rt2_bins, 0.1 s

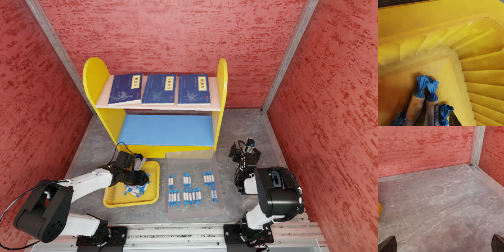R 372 -344 115, 95 -21 -23, -23 -97 -5, 93. L 240 158 28, 23 -44 -87, -21 -89 40, 22. Camera -118 -62 887, 63 0 -77, -1 -100 -1

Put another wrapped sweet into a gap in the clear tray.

0 128 128 128 128 128 128 0 128 128 128 128 128 128 197
